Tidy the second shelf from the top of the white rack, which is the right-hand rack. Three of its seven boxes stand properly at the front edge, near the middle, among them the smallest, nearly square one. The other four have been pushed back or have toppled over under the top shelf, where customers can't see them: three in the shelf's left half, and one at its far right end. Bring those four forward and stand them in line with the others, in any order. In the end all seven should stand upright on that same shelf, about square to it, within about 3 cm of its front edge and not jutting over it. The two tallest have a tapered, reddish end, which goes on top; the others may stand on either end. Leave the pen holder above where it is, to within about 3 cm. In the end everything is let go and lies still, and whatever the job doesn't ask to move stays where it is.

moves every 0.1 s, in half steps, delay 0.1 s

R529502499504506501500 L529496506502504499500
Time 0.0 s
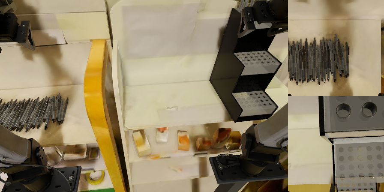C545 R584564379497588548600501505092 L406566365496590544600500509092

R561506500506514500500 L557492509506506500500
R577506499509516501500 L573488513508508500500
R575502499515512502500 L576484510512506498500
R571498501520508502500 L574478508515502500500
R573498500521508502500 L578476507516500499500
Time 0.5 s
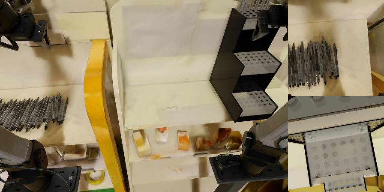C545 R599567378503588548600501491092 L418566367501590545600499500092

R551490503521504500500 L556478505515498500500
R549488501523502499500 L554480506516496499500
R554490500523502499500 L559482507516496499500
R572496494523506499500 L573480506518500497500
R552492498520502498500 L554478506516498497500
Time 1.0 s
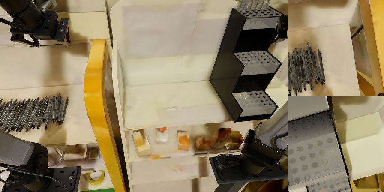C545 R614570376508585553598503480092 L434564368503587549600500493092

R549498501522500497500 L552480507518496497500
R554504500522502497500 L561480506518498497500
R571512492522506497500 L578482507520500496500
R554502498520502496500 L557484507516498497500
R551506501520498496500 L555488510516496497500
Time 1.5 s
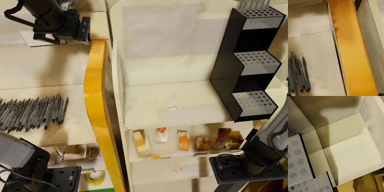C545 R628574372514581557596504471092 L450562367508583555599499487092

R554518498520498498500 L562492510516496497500
R566534490519502500500 L578492509516498497500
R553528496516500499500 L560494511513496496500
R546530500516496499500 L558494511515494495500
R544536499518496497500 L565490507517496495500
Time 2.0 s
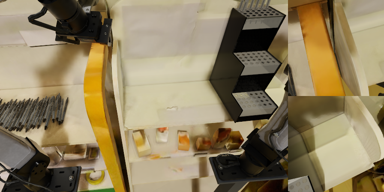C545 R639580367517578561594506465092 L463562366511580559598500482092

R551550488518498498500 L580492502520498496500
R540540494516496499500 L563496507516498497500
R536540495518494497500 L561498506517494495500
R534542496517494495500 L564498503517494495500
R538558488518496497500 L578502496520496496500
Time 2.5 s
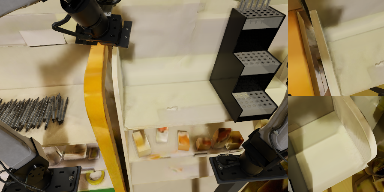C545 R647591363519574564592509462092 L477563365514575565598500479092

R532546494516496497500 L563502501515496495500
R530546495517494495500 L559506500517494495500
R530548495518492492500 L560510498517494495500
R532562490519494494500 L573518492520496496500
R525548494515494495500 L561516493516496497500
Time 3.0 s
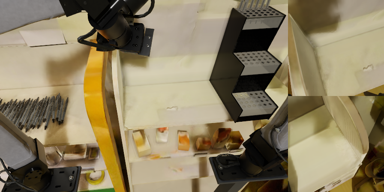C545 R653604358520571567591511461092 L491565362517570570597500476092

R523548495517494493500 L553524496515492495500
R523548495518492490500 L550528493515492495500
R524564488518494492500 L558540486517492495500
R517552493517494493500 L549534491513494496500
R515548493518492490500 L542540493515492495500
